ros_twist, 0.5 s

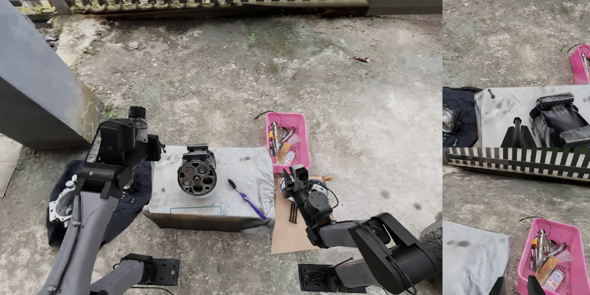R 347 -180 335, 94 27 -22, 29 -95 5, 22. L 366 270 526, 74 -11 -67, -7 -99 9, 7. Camera 50 47 1106, 45 3 -89, 3 -100 -2

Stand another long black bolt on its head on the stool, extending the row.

right_twist: {linear: {x: -0.031, y: -0.150, z: -0.211}, angular: {x: 0.06, y: 0.64, z: -0.53}}
right_gripper: {position: 0.016}
left_twist: {linear: {x: 0.052, y: 0.049, z: -0.235}, angular: {x: 0.06, y: 0.49, z: 0.10}}
left_gripper: {position: 0.000}
